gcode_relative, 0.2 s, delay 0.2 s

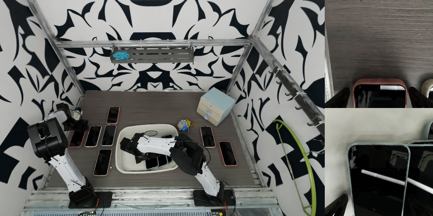R 214 18 31, 24 -23 -94, 18 -94 28, 90. L 409 484 16, 28 3 -96, 0 -100 -3, 89. Camera -128 -42 885, 63 -1 -78, -2 -100 0

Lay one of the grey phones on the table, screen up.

T1 G91 G1 X-0.5 Y1.1 Z0.0 A0.1 B-0.3 C0.0 S79.2
T2 G91 G1 X0.3 Y0.3 Z0.3 A0.0 B0.0 C0.0 S90.2
